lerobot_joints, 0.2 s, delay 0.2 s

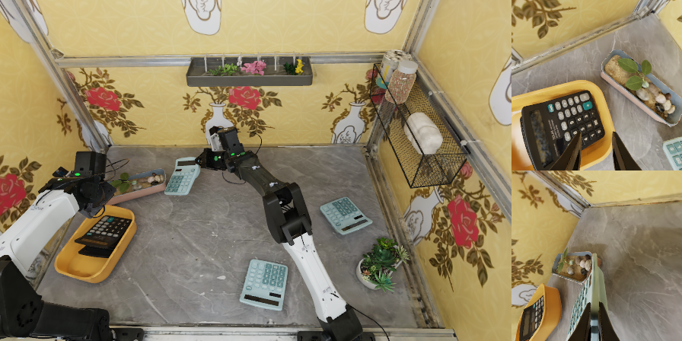R joints 30 151 135 -15 -34 32, 547 116 130, 33 84 -43, 46 -54 -70, 7. L joints 0 81 65 -45 -25 -54, 337 379 186, 45 44 -78, 83 -52 19, 30. Camera -149 -120 859, 67 3 -75, 2 -100 -3
{"right_j1.pos": 29.8, "right_j2.pos": 151.0, "right_j3.pos": 134.6, "right_j4.pos": -15.4, "right_j5.pos": -34.3, "right_j6.pos": 32.1, "right_grip.pos": 8, "left_j1.pos": 0.2, "left_j2.pos": 80.5, "left_j3.pos": 65.0, "left_j4.pos": -44.9, "left_j5.pos": -25.4, "left_j6.pos": -54.1, "left_grip.pos": 33}

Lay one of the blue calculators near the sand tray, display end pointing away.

{"right_j1.pos": 28.4, "right_j2.pos": 157.7, "right_j3.pos": 139.7, "right_j4.pos": -21.4, "right_j5.pos": -43.9, "right_j6.pos": 25.5, "right_grip.pos": 0, "left_j1.pos": 0.2, "left_j2.pos": 80.5, "left_j3.pos": 65.0, "left_j4.pos": -44.9, "left_j5.pos": -25.4, "left_j6.pos": -54.1, "left_grip.pos": 33}
